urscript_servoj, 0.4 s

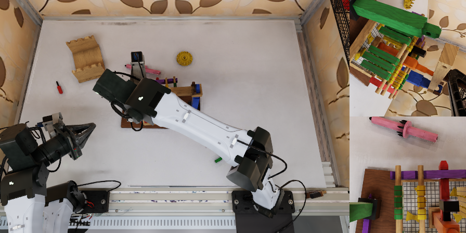R joints 61 120 120 -65 29 50, 313 81 214, 60 7 -79, 8 -100 -3, 10. L joints 16 31 26 -34 54 -71, 207 225 193, 66 -65 -37, 43 -7 90, 0. Camera 7 -18 856, 33 0 -94, 0 -100 0
servoj([1.0562, 2.1021, 2.0898, -1.1334, 0.5130, 0.8748]) # right
rq_move(230) # right
servoj([0.2795, 0.5412, 0.4518, -0.5951, 0.9414, -1.2366]) # left
rq_move(255) # left

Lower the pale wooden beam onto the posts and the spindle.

servoj([1.0602, 2.0866, 2.0973, -1.1300, 0.5364, 0.8602]) # right
rq_move(255) # right
